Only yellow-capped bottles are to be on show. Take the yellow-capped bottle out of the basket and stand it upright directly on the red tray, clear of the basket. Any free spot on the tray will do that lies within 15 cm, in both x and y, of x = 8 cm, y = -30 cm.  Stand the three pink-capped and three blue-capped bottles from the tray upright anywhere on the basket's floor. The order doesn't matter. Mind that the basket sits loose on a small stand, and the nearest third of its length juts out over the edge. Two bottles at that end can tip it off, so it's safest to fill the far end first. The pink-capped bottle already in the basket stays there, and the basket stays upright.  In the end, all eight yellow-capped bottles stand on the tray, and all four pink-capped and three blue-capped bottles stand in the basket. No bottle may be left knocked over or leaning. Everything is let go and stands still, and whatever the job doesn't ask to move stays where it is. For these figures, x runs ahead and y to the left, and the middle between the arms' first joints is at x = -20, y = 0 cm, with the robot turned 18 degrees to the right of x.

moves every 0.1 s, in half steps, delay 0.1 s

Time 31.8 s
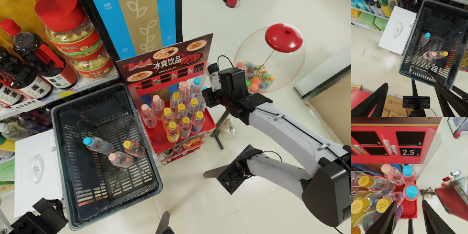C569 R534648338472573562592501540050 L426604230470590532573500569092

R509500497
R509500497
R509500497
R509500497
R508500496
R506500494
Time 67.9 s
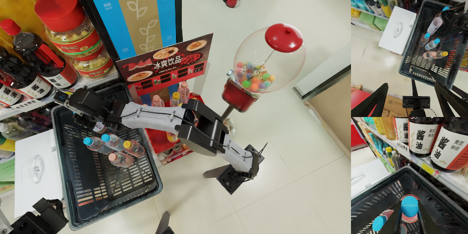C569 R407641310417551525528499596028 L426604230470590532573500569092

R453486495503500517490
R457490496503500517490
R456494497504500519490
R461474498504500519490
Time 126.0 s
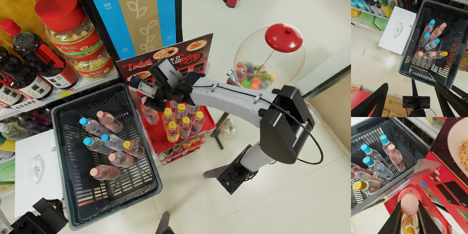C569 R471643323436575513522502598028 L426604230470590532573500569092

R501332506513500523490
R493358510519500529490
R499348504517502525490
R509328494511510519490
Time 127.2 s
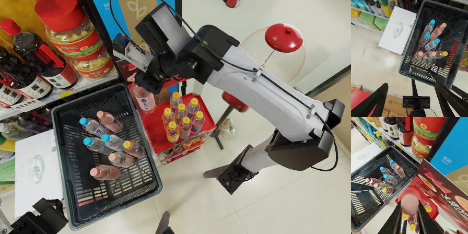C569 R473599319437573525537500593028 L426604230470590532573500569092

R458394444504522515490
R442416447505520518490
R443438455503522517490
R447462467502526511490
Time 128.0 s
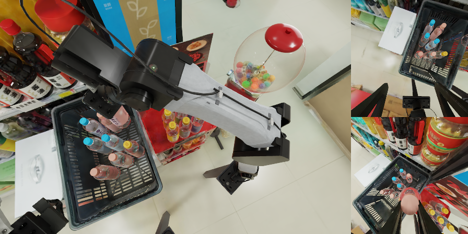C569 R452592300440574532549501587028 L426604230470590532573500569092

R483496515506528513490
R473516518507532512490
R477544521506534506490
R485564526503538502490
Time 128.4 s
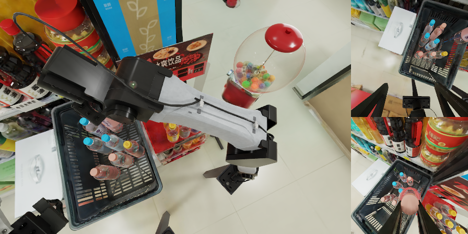C569 R446596300442571539558502581028 L426604230470590532573500569092

R491564535504540505490
R502528533507534507490
R507522533508532510490
R505524532509534511490
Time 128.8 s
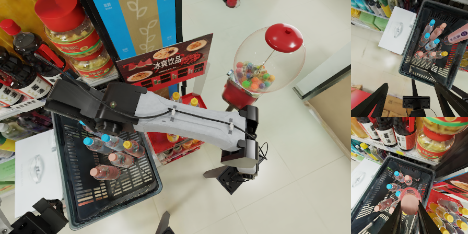C569 R442612302450574546569501572028 L426604230470590532573500569092

R504538534508536510490
R507524529507530507490
R505530529508528506490
R500536529509526508490
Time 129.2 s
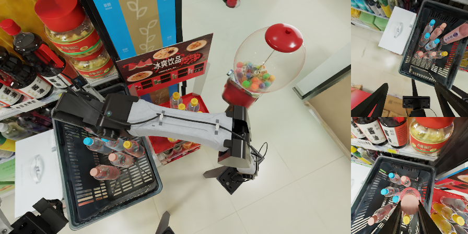C569 R441622305456573552578502563028 L426604230470590532573500569092

R497544529511528509490
R503530524508522506490
R504536522509518504490
R499536523510514507490
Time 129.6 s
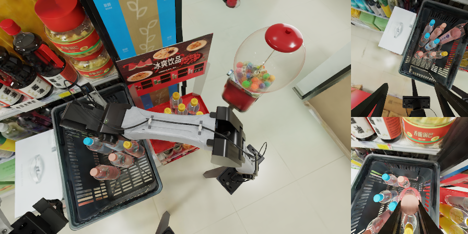C569 R439634307461573555583502556028 L426604230470590532573500569092

R495542526512514508490
R503530524511512502490
R504536522512510501490
R501538520512508503490
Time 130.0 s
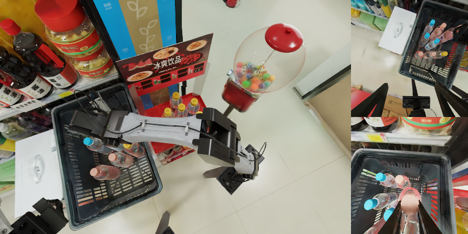C569 R437645308461573556584503554028 L426604230470590532573500569092

R497542519511508505490
R505524518511508502490
R509520516509506501490
R510510514509506501490
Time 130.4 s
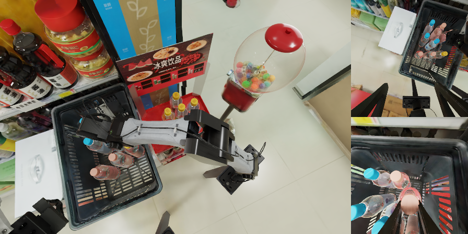C569 R436656308462573557584502554028 L426604230470590532573500569092

R508508513507506500490
R509508511507504500490
R509506511507504500490
R511500509506504502490
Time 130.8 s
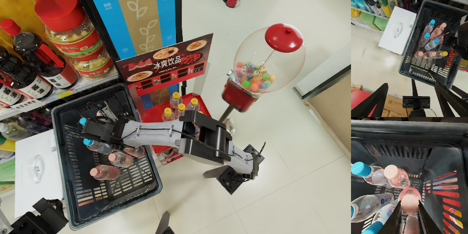C569 R436662308463574556584501554028 L426604230470590532573500569092

R511500509506504499490
R512504508504504498490
R514510507503502495490
R516516506503502495490
R517520504502502494490
R517520504502502494490
R517520504502502494490
R517520504502502494490
R517520504502502494490
R517520504502502494490
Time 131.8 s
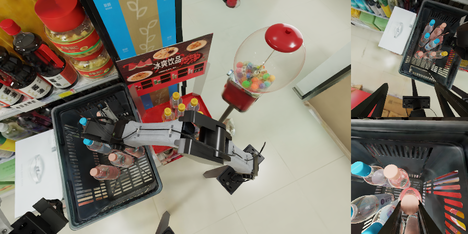C569 R436662308463574557584502554028 L426604230470590532573500569092

R517520504502502494490
R517518504500502493490
R516518506500502493490
R516518506499502494490
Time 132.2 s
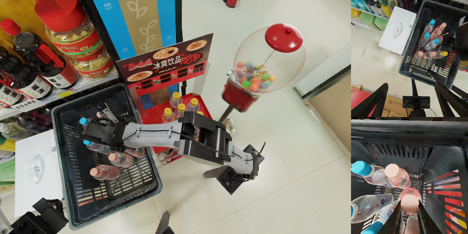C569 R436662308463573558584501554028 L426604230470590532573500569092

R516518506499502494490
R509504501501500496522
R502490497501498498522
R499474494502498501516
R496460495503498502500
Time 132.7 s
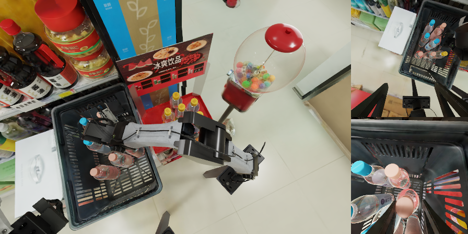C569 R436662308463573558584501554049 L426604230470590532573500569092

R497432486504496505500
R496402481503496509500
R513380477503492509500 L506508509500504500460
R526362479503490509500 L512516518500508500460
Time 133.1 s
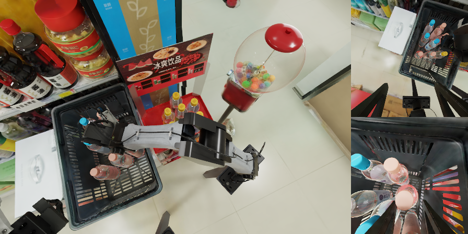C569 R438661305465575556584498555050 L426604230470590532573500569082

R527378484502490508500 L512518515500508500479
R546408492501486503500 L522528524502512501500
R564440497499482497500 L528534533505516503500
R577448503499480494500 L537540539505518503500
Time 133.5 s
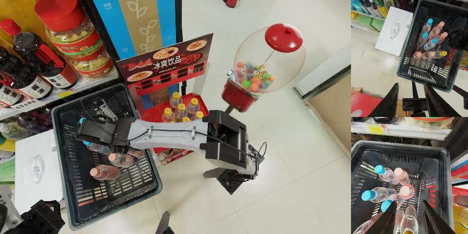C569 R442646303460573556582501558050 L427607234471589534576500565051

R580446510498480499500 L542546542505518503500
R582446518497480501500 L546550547507520504500
R586456519498478499500 L547554548508518503500
R558466510498482499500 L535540530506510502500
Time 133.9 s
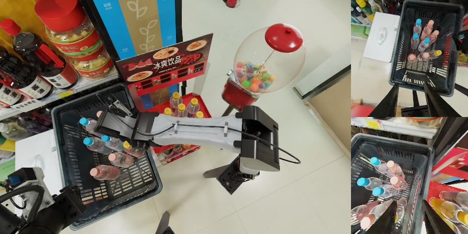C569 R456641304458575551577499564050 L433615242473587542584501554051

R559472508498480499500 L533540529506508502500
R569476508497478498500 L535544538509510504500
R587474514498476496500 L542554545511514505500
R561470509500480500500 L533542529506508502500
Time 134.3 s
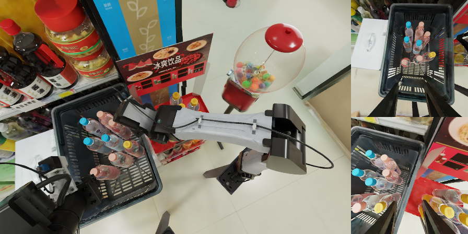C569 R467639307456577547572499569050 L438622250474583549589500546051

R562472505500478500500 L533542527506506502500
R572480504497476498500 L533542537509506504500
R587478510497476498500 L539554543509510504500
R565476503498478499500 L530546527504506501500
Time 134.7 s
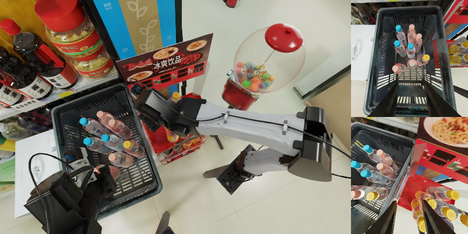C569 R478637309454578543567500574050 L444629258476579556592500539051

R564478497498476499500 L528546526504504501500
R572486497498476496500 L529550536508504503500
R587484503498478496500 L535564542506506502500
R562480498498480499500 L526558527500504500500
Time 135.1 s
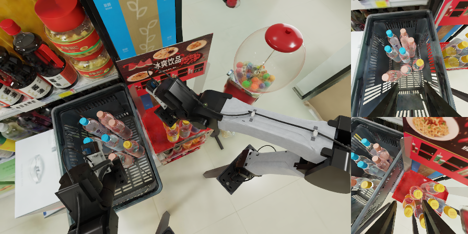C569 R490634312452579539563499578050 L449634265477574564594500534051

R560480497498480499500 L519562525496502499500
R568486495497480498500 L516562534500502500500
R584484500498482499500 L518572541500504500500
R559482494501482503500 L514564522
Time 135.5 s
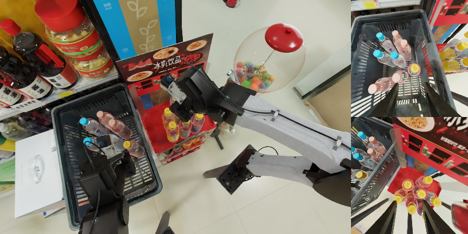C569 R502632314453581536560499580050 L453642273479571567595500530051

R558482493500484500500 L509552511494500498500
R567486494498486499500 L501538510
R579482500498490499500 L499540512
R555478496501488503500 L501538506
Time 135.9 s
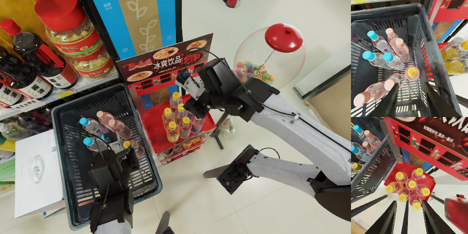C569 R514630316454582534559500581050 L453648277480571568596500528051

R553476492502490504500 L503530499
R561474495502496504500 L502520497
R574466501504502505500 L503516495
R552468498504498505500 L503518495
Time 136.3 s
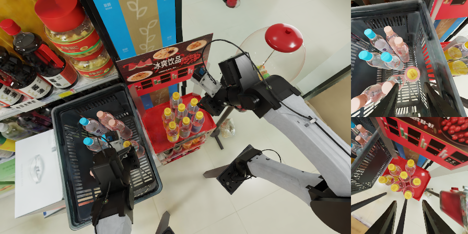C569 R526629317457584534562500579050 L453650278480572567596500529051

R543464500506500506500 L503518495
R538460501507504507500 L503518495
R539458502509508508500 L503518495
R533458500510508507500 L503518495
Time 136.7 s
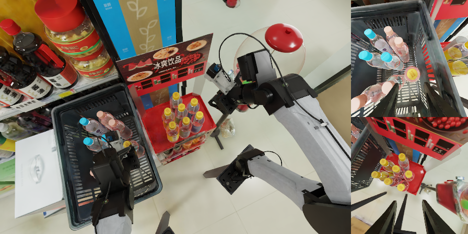C569 R535628318460584536567501574050 L453650278480572567596500529051

R527462499508506506500 L501514496
R514466497506500506500 L499508497
R511468495506500506500
R509468497506500506500
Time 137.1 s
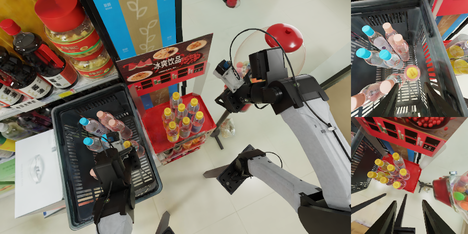C569 R540626319462584539572500570050 L454652277480573566596500529051

R512470496506502506500
R512468496508502506500
R512468496508502506500
R512468496508502506500
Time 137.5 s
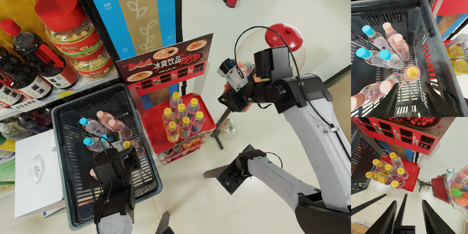C569 R543625319463584540574501567050 L454652277480573566596500529051

R506470494507500504500
R500472493506496506500
R497472493507496504500
R496474495507496504500
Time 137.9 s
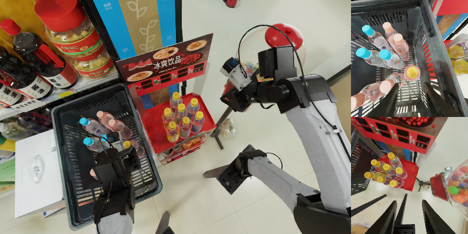C569 R545625320464584541576501565050 L454652277480573566596500529051

R496474495507496504500
R496476495507496504500
R494476494507496504500
R494476494507496504500
R496476495507496504500
R496476495507496504500
R496476495507496504500
R494476494507496504500
R494476494507496504500
R496476495507496504500
R496476495507496504500
R496476495507496504500
R494476494507496504500
R494476494507496504500
R496476495507496504500
R496476495507496504500
R496476495507496504500
R494476494507496504500
R494476494507496504500
R496476495507496504500
R496476495507496504500
R496476495507496504500
R496476495507496504500 L499510509
R494476494507496504500 L496520517
R494476494507496504500 L497530519
R496476495507496504500 L497530519
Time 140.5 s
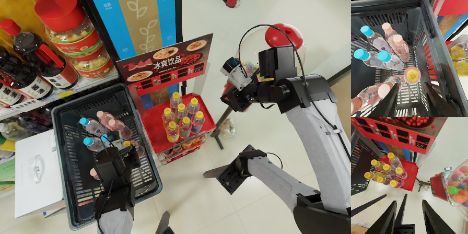C569 R545625320464584541576501565050 L453654279480572566596500529051

R496476495507496504500 L498526518500502500500
R496476495507496504500 L499520516
R494476494507496504500 L501516513
R494476494507496504500 L503512507
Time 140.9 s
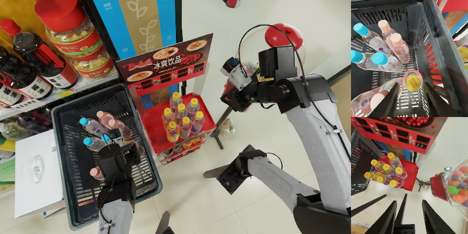C569 R545625320464584541576501565050 L452658282480572566596500530051

R496476495507496504500 L502510508
R496476495507496504500 L502510511
R496476495507496504500 L502514511
R494476494507496504500 L502512511
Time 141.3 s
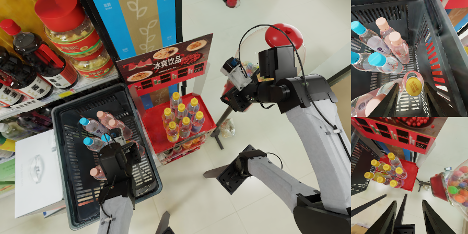C569 R545625320464584541576501565050 L452660283480572566596500529051

R494476494507496504500 L502504508
R496476495507496504500 L503500507
R496476495507496504500 L503496507
R496476495507496504500 L503496507
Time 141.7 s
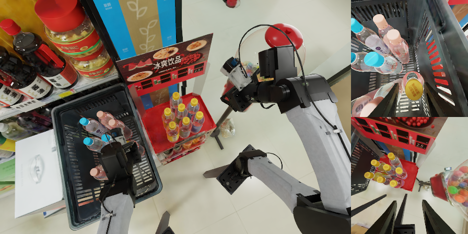C569 R545625320464584541576501565050 L452662284480573566596500529051

R494476494507496504500 L503496507
R494476494507496504500 L503496507
R496476495507496504500 L501494506
R496476495507496504500 L501494506
R496476495507496504500 L499494504
R496476495507496504500 L499494504
R494476494507496504500 L499494504
R494476494507496504500 L499494504
R496476495507496504500 L499494504
R496476495507496504500 L499494504
R496476495507496504500 L499494504
R494476494507496504500 L499494504
R494476494507496504500 L499494504
R496476495507496504500 L499494504
R496476495507496504500 L499494504
R496476495507496504500 L499494504
R494476494507496504500 L499494504
R494476494507496504500 L498496503
R496476495507496504500
R496476495507496504500
R496476495507496504500
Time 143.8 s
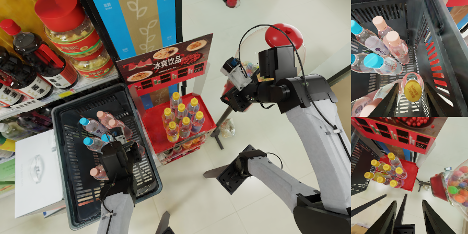C569 R545625320464584541576501565050 L452662284480572566596500529051

R496476495507496504500 L500500500500500500461
R496476495507496504500 L500500500500500500461
R494476494507496504500 L498500499500500500482
R494476494507496504500 L498500499500500500484
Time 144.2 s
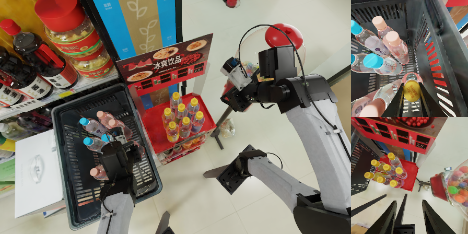C569 R545625320464584541576501565050 L452662284480572566596500529029

R496476495507496504500 L498500499500500500484
R496476495507496504500 L498500499500500500484
R496476495507496504500 L495468511509500504490
R494476494507496504500 L493436522517500507490
R494476494507496504500 L492418523517500507490
R496476495507496504500 L491398528517500507490
R496476495507496504500 L486366536520500506490
R496476495507496504500 L480336544523498508490
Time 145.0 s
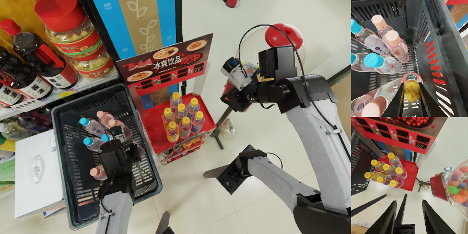C569 R545625320464584541576501565050 L452660284481575563596500529029

R494476494507496504500 L481352543528498509490
R494476494507496504500 L481334536529498510490
R496476495507496504500 L481322521523498508490
R496476495507496504500 L485348516522498507490
